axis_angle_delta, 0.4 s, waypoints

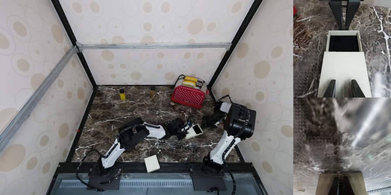R 273 -360 26, -11 40 -91, -96 -27 0, 9. L 236 -229 49, 24 -79 -57, -96 -29 0, 25. Camera -136 54 870, 64 0 -76, 0 -100 0

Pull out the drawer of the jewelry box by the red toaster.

right position: 0.0 0.0 0.0; rotation: 0.18 -0.25 0.95 0.3; gripper: 0.9
left position: 0.0 0.0 0.0; gripper: 2.4
